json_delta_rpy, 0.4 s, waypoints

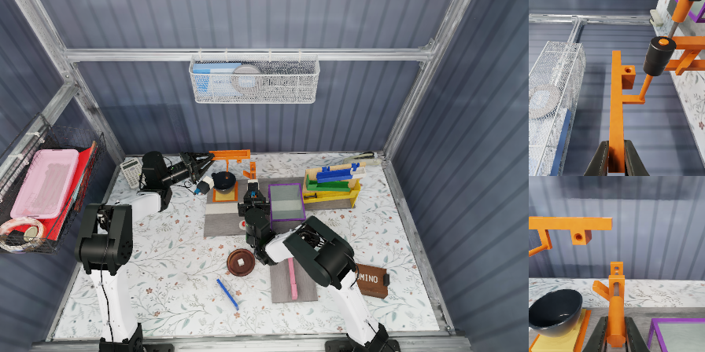R 464 -11 147, 100 3 0, 3 -100 -1, 13. L 538 127 222, 54 -84 0, 0 1 -100, 12. Camera -113 -45 925, 63 0 -78, -2 -100 -1

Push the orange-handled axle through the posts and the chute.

{"right": {"position": {"x": -42.3, "y": -5.5, "z": 10.3}, "rotation": {"roll": 0.9, "pitch": -0.8, "yaw": -1.3}, "grip": 0.00}, "left": {"position": {"x": -0.1, "y": -34.3, "z": 1.5}, "rotation": {"roll": 0.2, "pitch": -2.5, "yaw": 0.0}, "grip": 0.00}}
